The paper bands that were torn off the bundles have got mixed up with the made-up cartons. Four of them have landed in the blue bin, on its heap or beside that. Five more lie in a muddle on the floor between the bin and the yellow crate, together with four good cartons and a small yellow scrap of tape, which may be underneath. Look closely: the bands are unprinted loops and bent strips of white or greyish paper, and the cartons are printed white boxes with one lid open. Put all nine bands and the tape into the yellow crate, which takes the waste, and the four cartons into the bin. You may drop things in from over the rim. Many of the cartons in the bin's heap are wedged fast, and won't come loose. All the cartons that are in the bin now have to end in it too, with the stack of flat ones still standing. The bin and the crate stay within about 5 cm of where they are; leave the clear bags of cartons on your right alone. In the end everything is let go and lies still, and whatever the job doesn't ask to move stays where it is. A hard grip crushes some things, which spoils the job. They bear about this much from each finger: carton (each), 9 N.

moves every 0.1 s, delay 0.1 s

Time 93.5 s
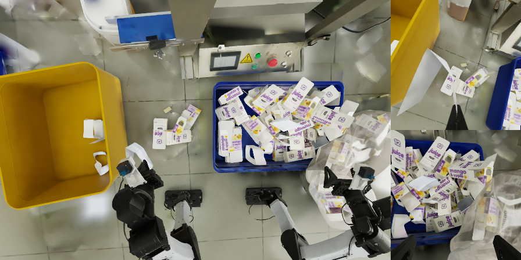C597 R647675192512579560599488495095 L463667203486579560590484541000

R510490500504497499500 L462499506501489502500
R509490500505496499500 L460499509503489502500
R510490500505496499500 L456500509504488502500
R514489498505497499500 L448500509505486503500
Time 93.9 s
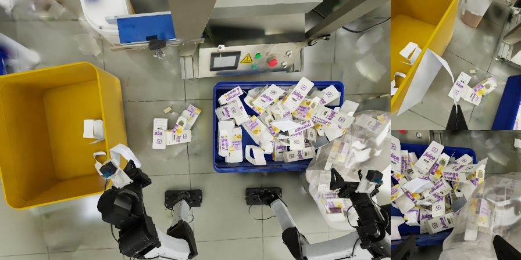C597 R652672190515576563599486494095 L452667204478578559585485551000

R510491500504496500500 L457500510504488502500
R509491500505496500500 L457502511505488503500
R509491500505496500500 L454503510505487503500
R512489499505496499500 L447505509506485503500
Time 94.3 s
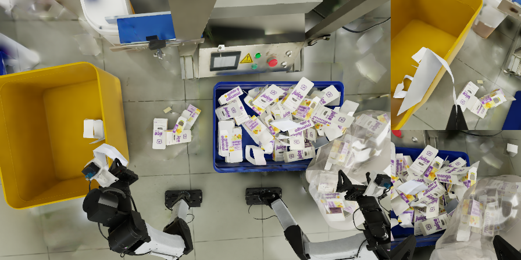C597 R658670189516574566599485493095 L441666205470575559579485559000

R509490500505496499500 L454509509504488502500
R509491500505496499500 L453512511504488502500
R509491500505496499500 L451512510504487502500
R513488500506497499500 L445512510505485502500
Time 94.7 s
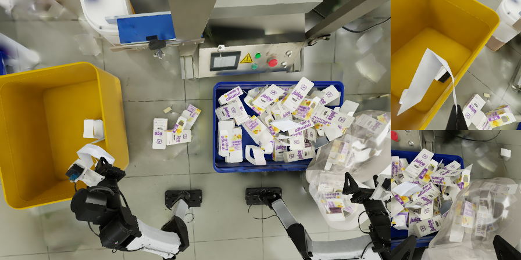C597 R663667188518571568598482493095 L429667207461571558573485567000

R510490501505497500500 L452512509504487501500
R509491500505496500500 L452511509504487502500
R508491500505496500500 L454507508505487503500
R509491500505497500500 L453504506506487504500
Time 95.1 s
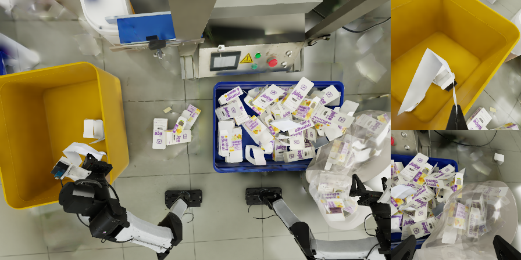C597 R668664187520568571598480492095 L417672209454570554565484575000

R507492501504497500500 L456503505506488504500
R504494501503496500500 L464502505505490503500
R500496502503497501500 L469501505504492503500
R497498502502497502500 L473500505504493503500
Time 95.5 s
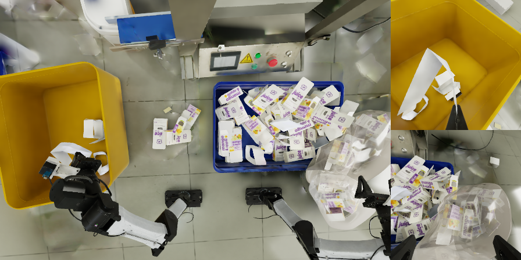C597 R671663186521566573597479492095 L408673210448567552558483579000

R496499502502497502500 L474502504503493502500
R497500502502497502500 L476504503503493502500
R497499502502498502500 L477504503503494501500
R498500502 L479505502502494501500
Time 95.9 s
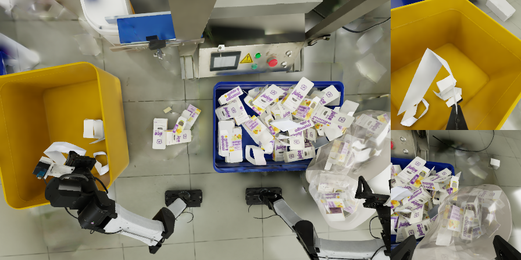C597 R670662186519565574598479493095 L404672211445565552556483581000

L478506502502494501500
L478507503502494501500
L481505503502495501540
L484504502502496501540
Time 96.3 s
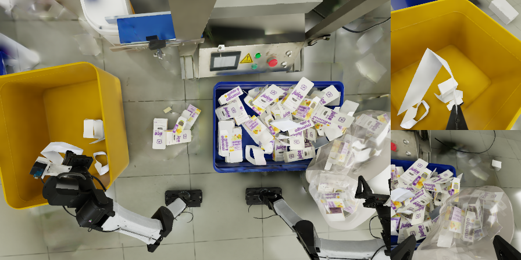C597 R670662187518564575598480494095 L401673211443565550553482583015

L487503502502497501540
L488503502502497501531
L488504501501497500523
L489504501501497500508
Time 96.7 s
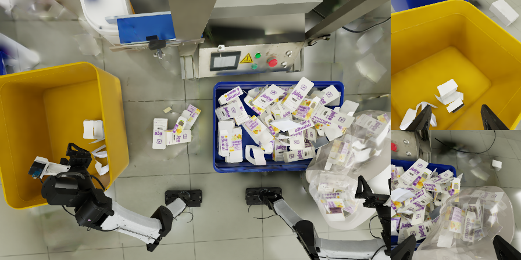C597 R670662187518564575598480494095 L401673211442564551553482583069

L490505501
L494504501
L497502501
hold
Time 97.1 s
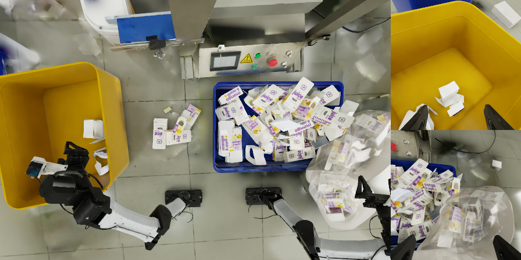C597 R670662187518564575598480494095 L398674211441564550551481584070

hold
L500502500
L500502500
L500502500
hold
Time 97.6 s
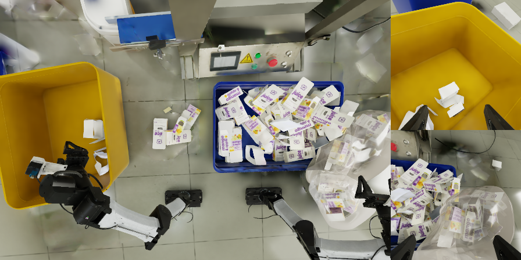C597 R670662187518564575598480494095 L398674212441564550551481584070

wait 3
L514501503499502499500
L527502507497504498500
L540502510496506497500
L552494511497507498500
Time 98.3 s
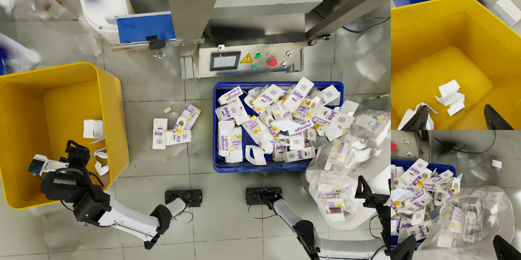C597 R670662187518564575598480494095 L401678214444567548552483584070

L557488508498507499500
L544486500499504500500
L541489499498503499500
L542495501497504498500
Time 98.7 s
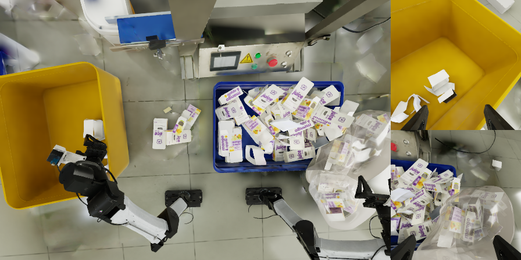C597 R670662187518564575598481494095 L415675217448568551558484580070

L548500503495505496500
L543499502496504496500
L543496500497504497500
L544495498497503497500
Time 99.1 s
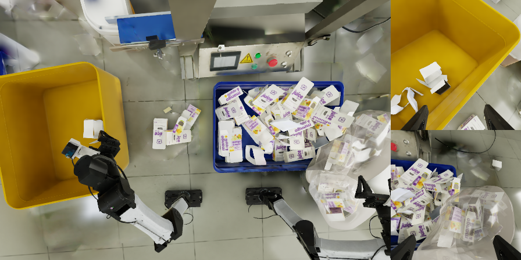C597 R670662187517564574598481494095 L426677221453572551562485577070

L550495499496504497500
L542495498497504497500
L542497497497504497500
L542497496497503497500
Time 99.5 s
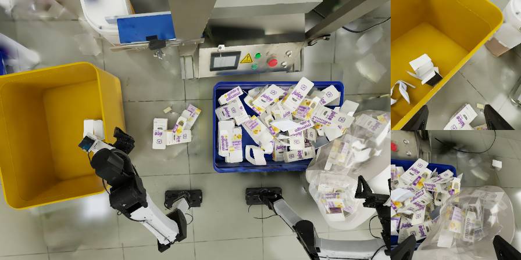C597 R670662187517564574598481494095 L438678224458575551566486574070

L548496497496504497500
L542496496497504497500
L540497495497503497500
L540496494497503497500
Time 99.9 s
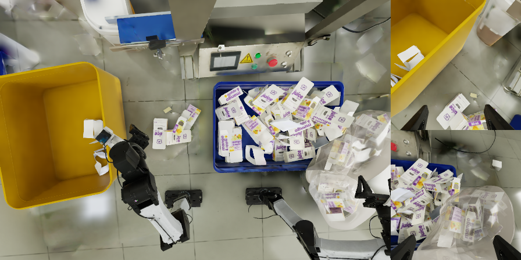C597 R670662187518564574598481494095 L450679227464578550570487571070

L546496495497504497500
L539494494498504497500
L538494493499503497500
L539495493498503497500
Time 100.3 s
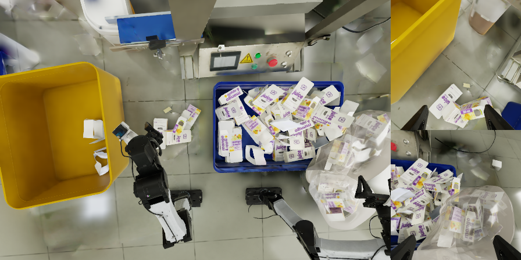C597 R670662187518564574598481494095 L462681228469581549573487567070

L545497494498504497500
L538495493498504497500
L536497492498503497500
L537499492497503497500
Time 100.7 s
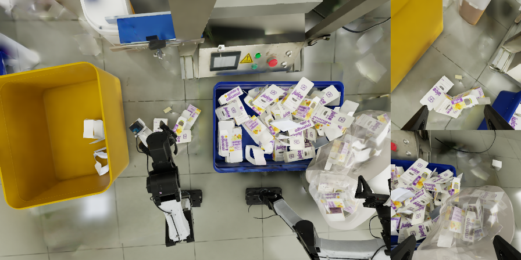C597 R670662187518564574598481494095 L475681230475583549576486563070

L543502494496504496500
L536502494497504497500
L534504494496503496500
L535508495495503496500
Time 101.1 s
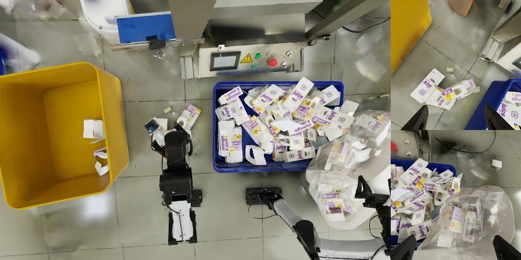C597 R670662187518564574598481494095 L487682230480585549579484559070

L542511496494504495500
L536510496495504496500
L535509496495503496500
L537509495495504496500
